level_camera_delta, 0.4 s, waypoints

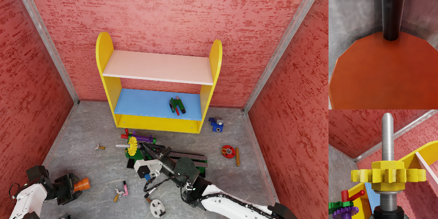R -57 582 319, -78 -5 62, 37 -85 39, 27. L -370 837 254, 30 87 39, -39 -27 88, 63. Camera 882, 2 75 66, 100 -3 0

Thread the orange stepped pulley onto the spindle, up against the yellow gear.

R500500500500500500473 L507512509504501500501
